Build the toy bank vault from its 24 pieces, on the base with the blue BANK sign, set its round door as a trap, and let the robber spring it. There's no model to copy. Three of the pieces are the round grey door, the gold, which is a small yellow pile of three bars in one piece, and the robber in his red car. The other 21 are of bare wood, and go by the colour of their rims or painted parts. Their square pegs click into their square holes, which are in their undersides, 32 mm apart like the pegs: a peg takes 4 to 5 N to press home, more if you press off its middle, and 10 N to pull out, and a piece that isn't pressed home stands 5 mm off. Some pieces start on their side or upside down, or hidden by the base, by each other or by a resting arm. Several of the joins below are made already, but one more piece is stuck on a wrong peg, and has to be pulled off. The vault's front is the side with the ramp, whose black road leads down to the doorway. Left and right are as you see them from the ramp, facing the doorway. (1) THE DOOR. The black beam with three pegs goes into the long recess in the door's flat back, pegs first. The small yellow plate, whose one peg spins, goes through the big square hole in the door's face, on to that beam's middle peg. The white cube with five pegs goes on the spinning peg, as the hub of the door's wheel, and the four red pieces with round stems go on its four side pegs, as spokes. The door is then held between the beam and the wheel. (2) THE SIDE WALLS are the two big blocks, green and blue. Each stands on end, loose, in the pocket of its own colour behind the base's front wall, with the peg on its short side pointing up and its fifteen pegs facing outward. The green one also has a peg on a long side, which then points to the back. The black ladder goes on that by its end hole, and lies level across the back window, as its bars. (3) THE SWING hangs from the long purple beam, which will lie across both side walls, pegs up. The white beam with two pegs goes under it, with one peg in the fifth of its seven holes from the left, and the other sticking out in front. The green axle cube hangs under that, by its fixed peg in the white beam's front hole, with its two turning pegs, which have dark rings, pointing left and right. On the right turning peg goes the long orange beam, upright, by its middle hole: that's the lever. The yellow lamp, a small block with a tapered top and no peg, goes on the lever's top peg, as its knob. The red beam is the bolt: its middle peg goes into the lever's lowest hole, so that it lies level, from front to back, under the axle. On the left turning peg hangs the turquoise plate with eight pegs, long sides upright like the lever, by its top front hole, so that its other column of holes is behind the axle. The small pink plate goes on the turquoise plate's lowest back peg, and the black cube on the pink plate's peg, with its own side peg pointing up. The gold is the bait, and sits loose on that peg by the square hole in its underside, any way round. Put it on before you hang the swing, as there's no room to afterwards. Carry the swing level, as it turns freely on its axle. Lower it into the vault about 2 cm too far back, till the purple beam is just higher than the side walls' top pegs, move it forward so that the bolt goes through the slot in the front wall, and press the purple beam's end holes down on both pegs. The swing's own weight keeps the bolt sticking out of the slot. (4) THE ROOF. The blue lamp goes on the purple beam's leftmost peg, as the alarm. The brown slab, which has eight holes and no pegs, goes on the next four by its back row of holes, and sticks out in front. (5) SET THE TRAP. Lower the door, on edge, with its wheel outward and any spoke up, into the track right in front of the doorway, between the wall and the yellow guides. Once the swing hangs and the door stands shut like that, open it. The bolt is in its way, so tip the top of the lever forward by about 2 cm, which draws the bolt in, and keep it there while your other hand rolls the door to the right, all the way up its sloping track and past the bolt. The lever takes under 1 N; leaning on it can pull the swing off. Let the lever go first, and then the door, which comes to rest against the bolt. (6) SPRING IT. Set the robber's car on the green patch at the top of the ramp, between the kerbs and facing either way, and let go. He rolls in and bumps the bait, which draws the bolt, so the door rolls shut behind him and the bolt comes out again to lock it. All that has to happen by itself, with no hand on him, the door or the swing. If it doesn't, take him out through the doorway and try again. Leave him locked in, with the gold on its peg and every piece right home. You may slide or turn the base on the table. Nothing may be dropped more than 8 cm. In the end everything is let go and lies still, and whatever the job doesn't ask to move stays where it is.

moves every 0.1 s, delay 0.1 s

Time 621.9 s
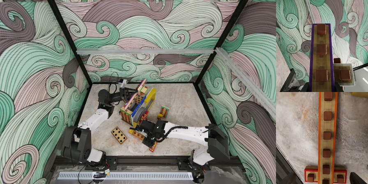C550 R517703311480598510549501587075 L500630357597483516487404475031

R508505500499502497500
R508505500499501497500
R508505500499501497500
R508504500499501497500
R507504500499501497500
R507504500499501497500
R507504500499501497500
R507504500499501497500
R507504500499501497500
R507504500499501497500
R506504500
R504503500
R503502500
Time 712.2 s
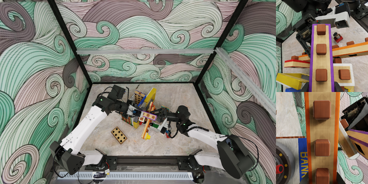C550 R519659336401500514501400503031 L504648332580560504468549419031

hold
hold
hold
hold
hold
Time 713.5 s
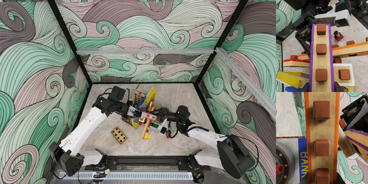C550 R519659336401500514501400503031 L505649332579560507469550419031

hold
hold
hold
L501500499
L501500499501500499490
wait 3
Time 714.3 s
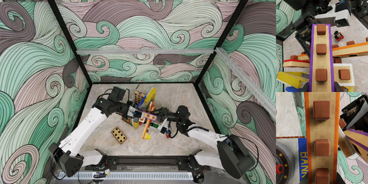C550 R519659336401500514501400503031 L505649331580560507469551420031

hold
hold
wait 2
L502500498
L504500497
L504500498
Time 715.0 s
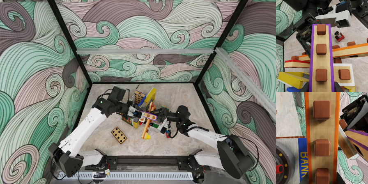C550 R519659336401500514501400503031 L505649331580560508469551420031

L505499498
R499500501 L507497496500501498490
R499499502501501500490 L509495493499503496490
R499499504 L511492491499505495490
R499499506501503501490 L513490489498506494490
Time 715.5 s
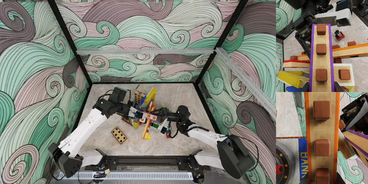C550 R519659336401500513501400504031 L506649331579561509470551420031

R499498507501504501490 L515489486498508492490
R499498508501505501490 L517487484497509491490
R499498510501505501490 L519485482496510490490
R499497511501506501490 L521484480496512489490
R498497511501506501490 L521484480496512489490
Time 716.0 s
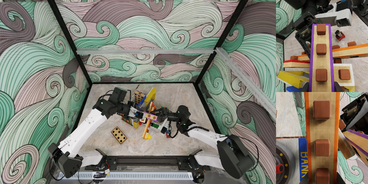C550 R520659336401500513501400504031 L506649331579561510470552420031

R498497511501506501490 L520484480496511489490
R498498509501505501490 L517487484497509491490
R498498507501504501490 L515490487497508493490
R499499506501503501490 L513491489498507494490
R498499506501503501490 L513491489498507494490
R499499504 L511493491498506495490
R499499503501502501490 L509494493498505496490
R499499502 L508496495499504497490
R499500501500501500490 L506498497499502498490
L506498497499502498490
L506498497499502498490
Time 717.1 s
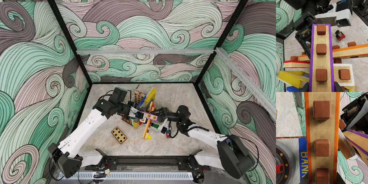C550 R520659336401500513500400504031 L506649331579561510470552420031

L506498497499503498490
L506497497499503498490
L505497497499503498490
L505497497499503498490
L505497497499503498490
L505498497499503498490
L506497497499503498490
L505497497499503498490
L505497497499503498490
L506497497499503498490
L506497497499503497490
L506497496499503497490
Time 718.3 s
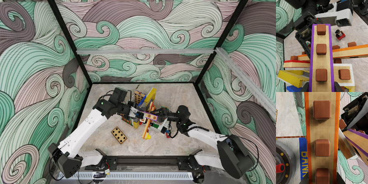C550 R520659336401500514500400504031 L506649331578561511470552420031

L506497496499503497490
L502498498499502498490
L498499500
L494499502499501499490
L490500503500501500490
R500499498 L488500504499502499490
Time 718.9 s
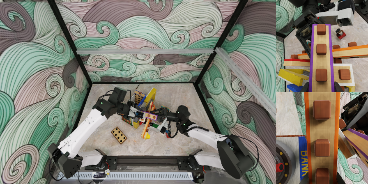C550 R519659337401500516500400504031 L505649332578561512471552420031

R500500497 L487500504
R501501497 L487500506
R501502497 L491501504499502499490
R501502497 L492500504
R501502498 L491499505
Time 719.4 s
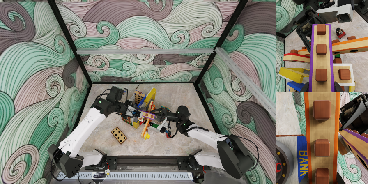C550 R519659337401499516501400502031 L502649333579560510471552420031

R501502498 L489500506499502499490
R501502497 L489500507
R501503497 L492499504
R501503497 L495497502
R501503497 L496496500
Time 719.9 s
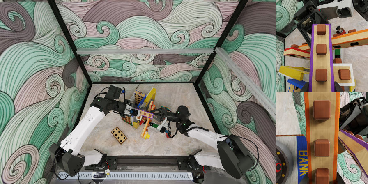C550 R519658337401499516501400502031 L500650335580559509471552419031

R501503497499497500490 L496496501
R501503497499497500490 L496496502
R501503498 L496496502
R501505498498498499490 L496496502
R501506498497498499490 L496497502
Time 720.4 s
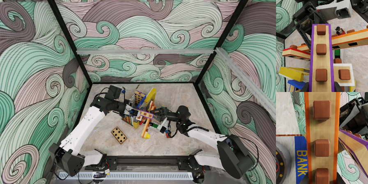C550 R519657337401498516502400501031 L500650335580559509470552420031

R501507498497498498490 L496497502
R501507498497498498490 L496497502
R501507498497498498490 L496497502
R501506498497498498490 L496497502
R501506498497498498490 L496498502
R501506498498498499490 L498500501
R501505498 L499500500
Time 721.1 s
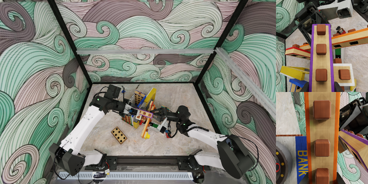C550 R519658337401499516502400502031 L499649335580559509470552420031

R501504498
R501504498 L501499498
R501504498 L503499497500501500490
R501505498 L505498495
R501504498 L507497495
R501504498 L508497494501501500490
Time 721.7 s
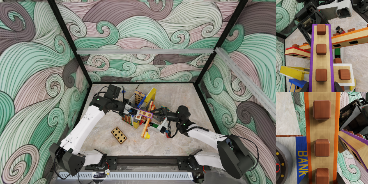C550 R519658336401499516502400502031 L499649335580559508470552420031

R501504499 L508496494
R501504499 L507496496
R501504499 L507495497503499501490
R501504499 L506495497503498501490
R501504499 L506494498504498502490
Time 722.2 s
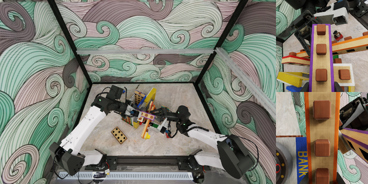C550 R519658336401499515502400502031 L503649332581559504467551420031

R501504499 L503494500504497501490
R501504499 L501494502504497501490
R500504500 L499495503503497501490
R501504500 L499495503503497501490
R501504501 L499496502503497501490
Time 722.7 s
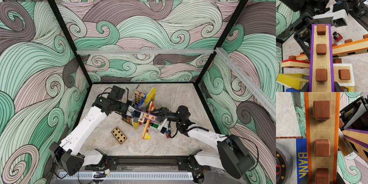C550 R519658336401499514502400502031 L504649331580560504466551421031

R501504501 L499497502503497501490
R501504501 L499498502503497501490
R501504501 L499498502503497501490
R501504501 L499497502503497501490
R501504501 L500497502502497501490
R501504501 L500497501502497501490
R501504501 L500497501503498501490
R500504501 L500497501503498501490
R500504500 L499497502503498500490
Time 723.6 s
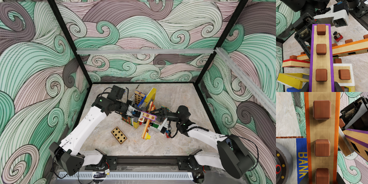C550 R519658336401499514501400502031 L504648331580560505467551421031

R500503500 L499497502503498500490
R500502500 L499497502503498501490
L499497502503498501490
L499497502503498500490
L499497502503498500490
L499497502503498501490
L499497502503498501490
L499497502503498500490
L499497502503498500490
L499497502503498501490
L499497502503498501490
L499497502503498500490
L499497502503498500490
L499497502503498501490
L499497502503498501490
L499497502503498500490
L499497502503498500490
L499497502503498501490
L499497502503498501490
L499497502503498500490
L499497502503498500490
L499497502503498501490
L499497502503498501490
L499497502503498501490
L501499500503497500490
L502500499503495500490
